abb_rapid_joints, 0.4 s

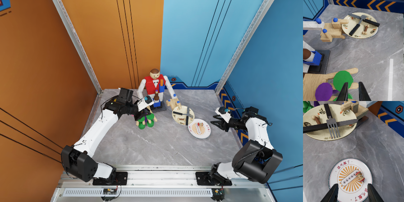R joints -34 81 64 -62 -56 -86, 295 -335 201, 54 63 -56, 80 -58 11, 43. L joints -22 81 79 -47 38 39, 300 77 276, 25 -75 -61, -96 -28 -5, 17. Camera -123 55 885, 64 1 -77, 0 -100 -1
T_ROB_R: MoveAbsJ [-33.6,80.8,64.1,-62.5,-55.7,-86.0], vmax, fine, tool0;
T_ROB_R: g_MoveTo 43.2;
T_ROB_L: MoveAbsJ [-21.5,80.9,79.0,-47.5,37.5,39.5], vmax, fine, tool0;
T_ROB_L: g_MoveTo 16.8;

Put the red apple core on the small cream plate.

T_ROB_R: MoveAbsJ [-29.2,88.6,69.3,-63.8,-46.2,-92.2], vmax, fine, tool0;
T_ROB_R: g_MoveTo 44.0;
T_ROB_L: MoveAbsJ [-11.4,69.9,67.1,-42.4,41.6,37.4], vmax, fine, tool0;
T_ROB_L: g_MoveTo 15.8;
